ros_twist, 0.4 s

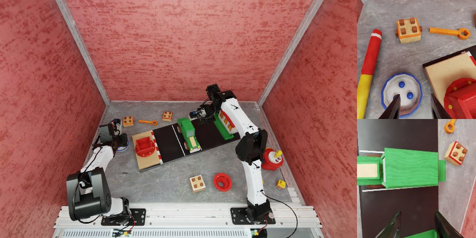R 459 -73 163, 14 46 -88, 90 31 30, 44. L 378 366 106, 70 0 -71, 1 -100 1, 40. Camera -119 58 886, 63 -1 -78, -1 -100 1

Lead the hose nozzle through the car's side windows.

right_twist: {linear: {x: 0.001, y: 0.001, z: -0.001}, angular: {x: 0.00, y: 0.01, z: 0.00}}
right_gripper: {position: 0.044}
left_twist: {linear: {x: 0.003, y: 0.118, z: 0.000}, angular: {x: 0.00, y: 0.00, z: 0.00}}
left_gripper: {position: 0.040}
